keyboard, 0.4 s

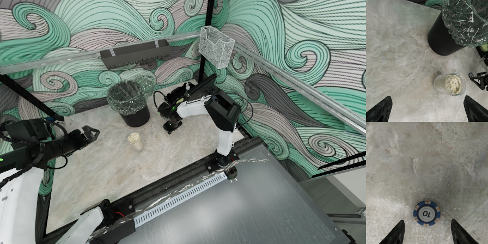R -76 694 446, -20 96 21, 72 0 69, 62. L -408 471 260, 1 72 70, 87 -36 35, 94. Camera 720, 0 81 59, 100 0 0

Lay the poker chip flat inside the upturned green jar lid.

R> f4 x1
